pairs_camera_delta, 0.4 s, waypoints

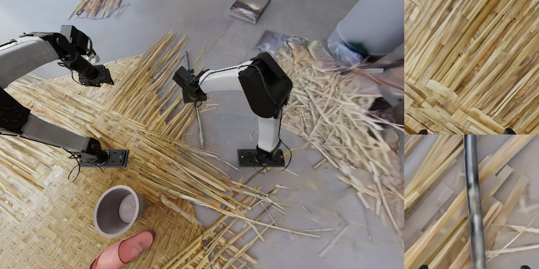R -41 -200 736, -8 -14 99, 99 -15 5, 68. L -455 -239 652, -6 12 99, 98 -19 8, 59. Camera 746, 0 -36 -93

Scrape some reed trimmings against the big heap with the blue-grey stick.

R: position x=-6 y=-14 z=+112 rotation rx=-0.6 ry=-0.1 rz=-0.9 grip=+1 | L: position x=+0 y=+0 z=+0 rotation rx=+0.0 ry=+0.1 rz=+0.0 grip=+1
